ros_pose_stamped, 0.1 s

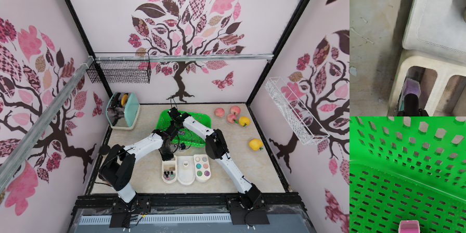R 504 51 24, 47 9 -88, 18 -98 0, 35. L 237 109 68, 3 -11 -99, -96 -27 0, 14. Camera -132 65 887, 64 0 -76, -1 -100 -1
right_pose: {position: {x: 0.5036, y: 0.0511, z: 0.0241}, orientation: {x: -0.965, y: -0.088, z: -0.248, w: 0.022}}
right_gripper: {position: 0.0352}
left_pose: {position: {x: 0.2374, y: 0.1086, z: 0.0683}, orientation: {x: 0.797, y: -0.601, z: 0.046, w: 0.037}}
left_gripper: {position: 0.0142}

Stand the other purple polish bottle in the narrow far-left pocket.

right_gripper: {position: 0.0082}
left_gripper: {position: 0.0303}
